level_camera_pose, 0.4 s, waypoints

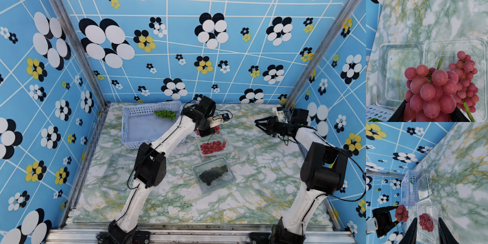R 382 761 590, -74 38 55, 45 89 -1, 29. L 137 762 558, 42 83 36, 24 28 -93, 42. Camera 900, 0 79 62, 100 -1 0
R595690397426538555545589499029 L534690390542583536524528407042

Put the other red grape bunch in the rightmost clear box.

R595690397426538555545589499030 L536696389544584533517528406039
